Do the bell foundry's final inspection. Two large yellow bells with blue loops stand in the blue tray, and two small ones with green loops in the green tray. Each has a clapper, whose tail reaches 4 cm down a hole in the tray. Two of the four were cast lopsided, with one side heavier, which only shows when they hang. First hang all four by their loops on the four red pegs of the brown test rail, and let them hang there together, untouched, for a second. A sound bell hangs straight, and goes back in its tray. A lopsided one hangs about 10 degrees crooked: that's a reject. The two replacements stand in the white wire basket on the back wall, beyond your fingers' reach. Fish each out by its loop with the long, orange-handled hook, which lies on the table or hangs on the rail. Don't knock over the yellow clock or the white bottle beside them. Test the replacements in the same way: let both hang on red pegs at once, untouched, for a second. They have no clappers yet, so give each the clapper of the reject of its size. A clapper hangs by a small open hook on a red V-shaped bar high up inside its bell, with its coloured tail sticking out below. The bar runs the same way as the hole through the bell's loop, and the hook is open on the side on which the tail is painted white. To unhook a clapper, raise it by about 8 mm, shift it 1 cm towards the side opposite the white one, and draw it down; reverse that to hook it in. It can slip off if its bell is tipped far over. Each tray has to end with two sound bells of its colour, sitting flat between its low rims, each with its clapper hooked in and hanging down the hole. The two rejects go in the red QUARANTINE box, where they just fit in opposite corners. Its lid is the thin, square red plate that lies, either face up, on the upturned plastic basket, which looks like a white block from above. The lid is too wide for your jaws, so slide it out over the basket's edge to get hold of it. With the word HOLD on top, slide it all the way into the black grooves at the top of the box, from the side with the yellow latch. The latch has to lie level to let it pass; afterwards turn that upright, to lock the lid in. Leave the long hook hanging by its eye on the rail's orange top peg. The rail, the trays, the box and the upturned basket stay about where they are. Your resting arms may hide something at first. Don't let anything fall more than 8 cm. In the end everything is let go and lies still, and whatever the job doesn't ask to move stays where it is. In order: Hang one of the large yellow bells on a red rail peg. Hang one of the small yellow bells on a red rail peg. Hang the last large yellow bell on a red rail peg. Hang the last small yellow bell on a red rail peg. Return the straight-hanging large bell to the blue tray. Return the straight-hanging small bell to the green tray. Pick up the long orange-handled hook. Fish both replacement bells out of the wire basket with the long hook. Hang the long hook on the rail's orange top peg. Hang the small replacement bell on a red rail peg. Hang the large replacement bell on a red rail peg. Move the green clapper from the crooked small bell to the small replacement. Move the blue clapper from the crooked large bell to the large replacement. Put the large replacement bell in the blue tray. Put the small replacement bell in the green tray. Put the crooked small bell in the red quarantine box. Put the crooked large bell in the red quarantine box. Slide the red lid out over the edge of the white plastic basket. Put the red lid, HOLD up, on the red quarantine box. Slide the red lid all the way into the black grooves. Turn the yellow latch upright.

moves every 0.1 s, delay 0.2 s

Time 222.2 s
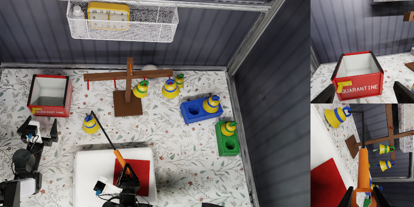C565 R504761306492525597527407526032 L422764350508499600599506492092

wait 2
R499504501499499499490
R499506501
R498508501498499498490
R498511501498498498490
R498513500498498498490
R497514499498498499490
R498517497498497499490
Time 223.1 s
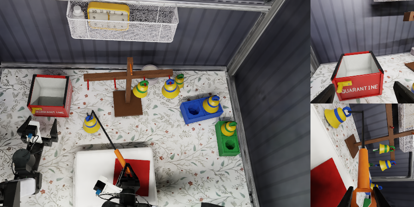C565 R504761306493525597527407526031 L422764350508499600599506492092

R498518497498497499490
R500516497498497499490
R500514498498498498490
R500512498498498498490
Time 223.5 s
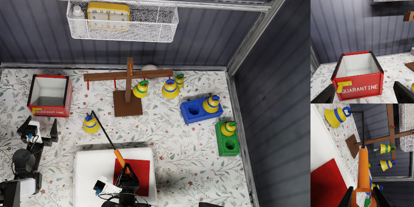C565 R504763306493524597528407525031 L422764350508499600599506492092

R499511498498498498490
R499511498498497498490
R499510498498498499490
R500510498498498499490
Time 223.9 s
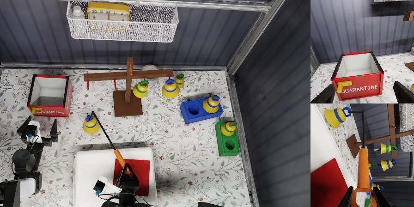C565 R504764306493524597528407525031 L422764350508499600599506492092

R499508498498498498490
R499507498498498498490
R499506498498498498490
R499506498498498498490
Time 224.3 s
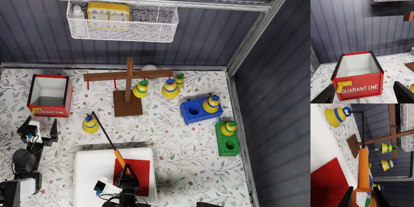C565 R504765306493525597528407526031 L422764350508499600599506492092

R499505498498498498490
R500504498
R500502499
R501502499
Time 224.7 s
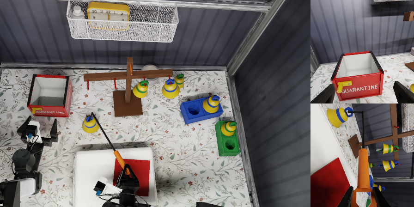C565 R504766306491526596528408527031 L422764350508499600599506492092

hold
hold
hold
hold
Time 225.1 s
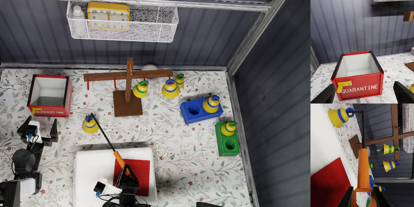C565 R504766306491526596527408528031 L422764350508499600599506492092

hold
hold
hold
hold
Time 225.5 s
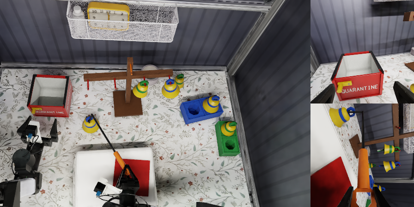C565 R504766306491527596526408528031 L422764350508499600599506492092

hold
R502499497
R504499494
R506499491
R508499489
R510498488
R512497488
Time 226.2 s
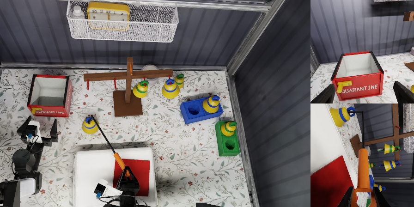C565 R504767304491526596527408528031 L422764350508499600599506492092

R513497488
R513497487
R511497492
R509496496
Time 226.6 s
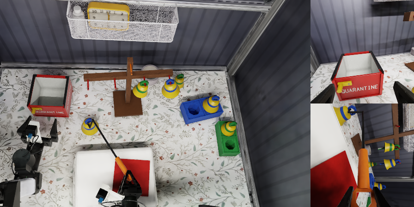C565 R506767300490527596526408529031 L422764350508499600599506492092

R513484496505502502490
R519474491508502504490
R529463497507501505490
R536456505505501506490
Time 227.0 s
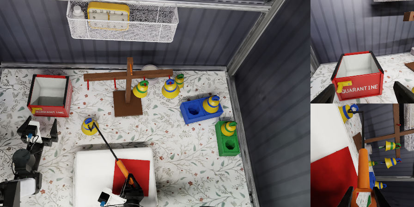C565 R509766297488527596527408529031 L422764350508499600599506492092

R542453514502501505490
R541454518499500503490
R535465518496497501490
R530475516493493499490
